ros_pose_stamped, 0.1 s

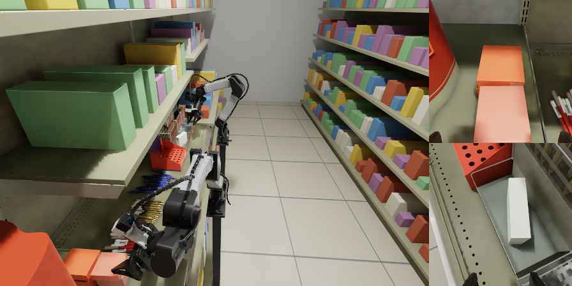R 211 -236 145, 28 65 -71, 92 -40 -1, 41. L 216 772 248, 91 3 -41, 3 -100 1, 92. Camera -51 1125 804, 7 -86 -51, -100 -8 0
right_pose: {position: {x: 0.2112, y: -0.2358, z: 0.1446}, orientation: {x: -0.775, y: -0.504, z: -0.317, w: 0.213}}
right_gripper: {position: 0.0413}
left_pose: {position: {x: 0.2157, y: 0.7719, z: 0.2483}, orientation: {x: -0.839, y: -0.015, z: -0.544, w: 0.007}}
left_gripper: {position: 0.0921}

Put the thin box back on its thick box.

right_pose: {position: {x: 0.2112, y: -0.2357, z: 0.1447}, orientation: {x: -0.774, y: -0.504, z: -0.318, w: 0.214}}
right_gripper: {position: 0.0417}
left_pose: {position: {x: 0.2155, y: 0.7731, z: 0.2436}, orientation: {x: -0.840, y: -0.019, z: -0.542, w: 0.002}}
left_gripper: {position: 0.0928}
